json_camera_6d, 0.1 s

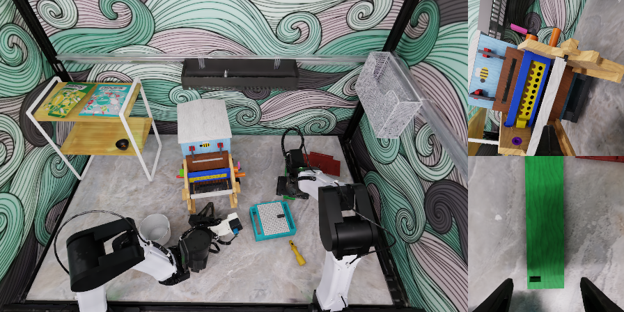R 213 131 999, 8 28 96, 98 13 -12, 68. L -75 158 849, 15 -70 69, 30 70 65, 0. Camera 885, 0 -65 -76
{"right": {"position": [0.213, 0.131, 0.999], "rotation": [0.157, -0.951, 0.268, 0.985, 0.129, -0.119], "gripper": 0.068}, "left": {"position": [-0.075, 0.158, 0.849], "rotation": [0.941, -0.116, -0.316, 0.304, 0.700, 0.646], "gripper": 0.000}}

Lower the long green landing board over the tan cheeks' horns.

{"right": {"position": [0.214, 0.130, 1.011], "rotation": [0.158, -0.954, 0.255, 0.985, 0.133, -0.114], "gripper": 0.069}, "left": {"position": [-0.075, 0.158, 0.849], "rotation": [0.941, -0.117, -0.317, 0.305, 0.699, 0.647], "gripper": 0.000}}
